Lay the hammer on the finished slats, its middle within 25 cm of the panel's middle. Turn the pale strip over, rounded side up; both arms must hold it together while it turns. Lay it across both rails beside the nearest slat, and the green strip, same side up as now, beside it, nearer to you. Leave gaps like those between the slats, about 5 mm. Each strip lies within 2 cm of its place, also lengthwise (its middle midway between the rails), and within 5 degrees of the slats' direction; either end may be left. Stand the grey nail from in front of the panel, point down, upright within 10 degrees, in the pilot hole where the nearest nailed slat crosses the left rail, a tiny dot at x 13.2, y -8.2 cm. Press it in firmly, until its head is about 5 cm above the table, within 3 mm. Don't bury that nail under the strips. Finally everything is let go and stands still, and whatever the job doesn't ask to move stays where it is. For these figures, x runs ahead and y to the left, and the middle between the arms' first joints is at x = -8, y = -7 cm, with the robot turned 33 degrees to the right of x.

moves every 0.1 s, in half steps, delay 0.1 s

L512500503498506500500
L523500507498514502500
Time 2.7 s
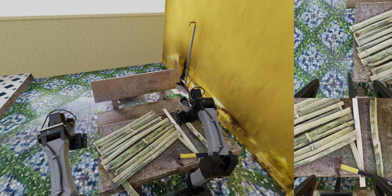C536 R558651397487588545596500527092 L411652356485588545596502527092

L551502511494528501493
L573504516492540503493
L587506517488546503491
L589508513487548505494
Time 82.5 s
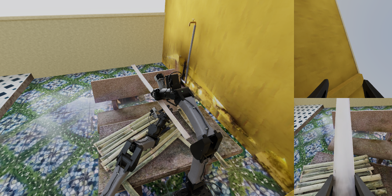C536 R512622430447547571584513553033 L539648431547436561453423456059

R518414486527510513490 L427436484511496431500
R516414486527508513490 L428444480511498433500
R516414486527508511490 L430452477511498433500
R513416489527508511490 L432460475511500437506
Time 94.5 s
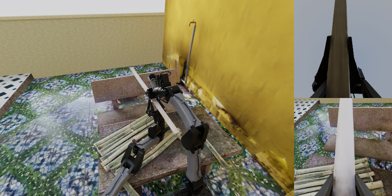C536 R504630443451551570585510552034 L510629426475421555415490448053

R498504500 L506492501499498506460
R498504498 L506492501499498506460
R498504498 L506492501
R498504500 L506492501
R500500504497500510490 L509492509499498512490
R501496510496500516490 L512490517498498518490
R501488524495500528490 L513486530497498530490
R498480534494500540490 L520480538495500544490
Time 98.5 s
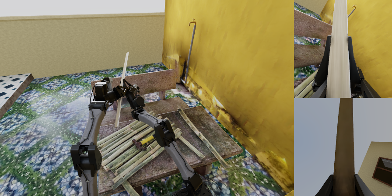C536 R459614455457427553428563529033 L463622439550518585571436471053

R514500447498500558490 L476508445501492562490
R515506453498498556490 L479512452502492559490
R515510471496500540490 L483514468501494544490
R522512480496500536490 L490514477500494540490
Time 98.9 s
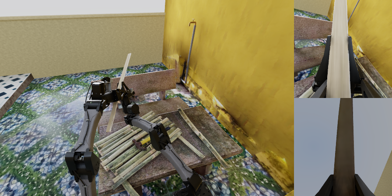C536 R458612446478417552413541529033 L460622430543530585586458471053

R524514486495500532490 L494514481500494536490
R522514486495500530490 L494512483500494534490
R517510494496500522490 L491508489501494526490
R514510497496500518490 L491506493502494522490
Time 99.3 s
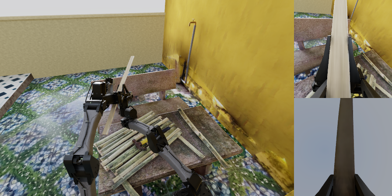C536 R460613441492415552408527529033 L460623425539537584591471471053

R516510500496500516490 L492506495502494520490
R516512498494500517490 L492508495500494522490
R516510500494500515490 L492506495500494520490
R514510499494500515490 L490506495500494520490
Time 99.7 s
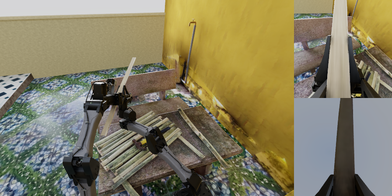C536 R462614439498415553407520530033 L461624423536540584593478470053

R514508499497500514490 L492504497502494520490
R514506503497500512490 L492502501502494516490
R511502507497500508490 L490498503503494512490
R507502509 L489498507503494508490
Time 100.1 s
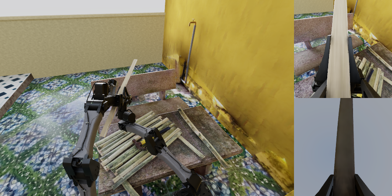C536 R463615438504416553406515530033 L462625421534543584594484470053

R505502511 L487498507503494506490
R505500511 L487496509503494506490
R505500511 L487498509503494506490
R505502513 L487498509503494506490
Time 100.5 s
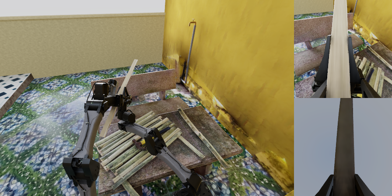C536 R463615437504416553406514530033 L462625421534543583594484470053

R505502513 L487498509503494506490
R505502513 L489498509501494506490
R503502512 L487498509503494506490
R503502510 L487498509503494506490
R503502510 L489498511503492506490
R503502512 L487498511501492506490
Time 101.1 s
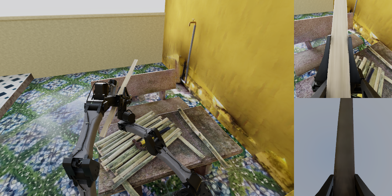C536 R463615437505416553406513530033 L462625421534543583594485469053

R503502512 L487498511501492506490
R500500516496498496490 L487496513504492500490
R496498518499496492490 L486496519504492496490
R489496525500496484490 L485494529505492488490
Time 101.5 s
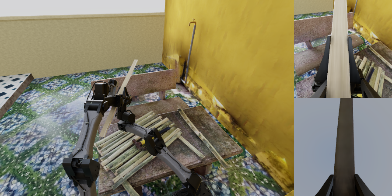C536 R463615437505416554406513530033 L462625421534544583594485470053

R484492533501496474490 L482492536506492481490
R479488546502496462490 L487488549506494466490
R476484558501496452490 L488484561509494457490
R480482572502498442490 L496480576510496447490
R486484579501500436490 L501480583508496441490
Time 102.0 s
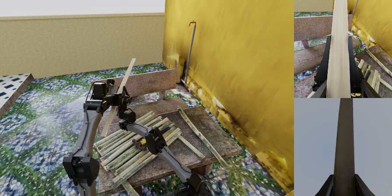C536 R461614440496415553407523529033 L461625424537540584592475471053

R491488584499500432490 L509484587507498436490
R495492584497502431490 L513484586505500436490
R504492581495504431490 L519484583503500436490
R510494577495506431490 L526484579503504436490
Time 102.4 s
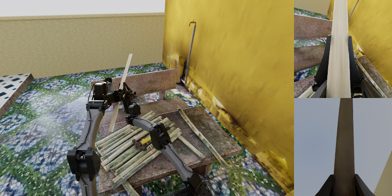C536 R460614450473418551416546529033 L463624434546528584583452471053

R520496575495510431490 L534484574503506436490
R529496571497512431490 L539486572503506436490
R539498566497512433490 L543488567505506436490
R548502563497514433490 L554490564505508438490
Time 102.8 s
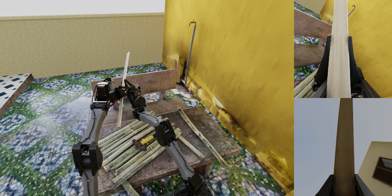C536 R462615459452430552433568529033 L466624443552515584566430471052

R554502558499514434490 L560492559507508438490
R557508554499516434490 L562496557507510438490
R559516550499516434490 L565504551507510438490
R561522547499516434490 L567510547505510438490
